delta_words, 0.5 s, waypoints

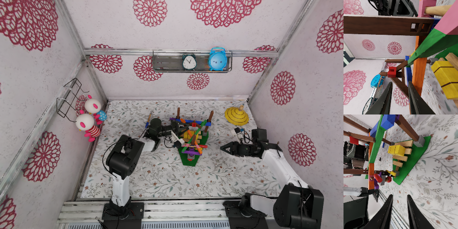R 297 765 365, -72 61 33, 68 71 18, 29. L 97 719 475, 98 0 22, 1 100 -1, 33. Camera 909, 1 79 62, 100 -2 0

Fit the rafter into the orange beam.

R right 0 open 1 L left 26 up 19 near 9 tipaway 2 tipright 1 open 1
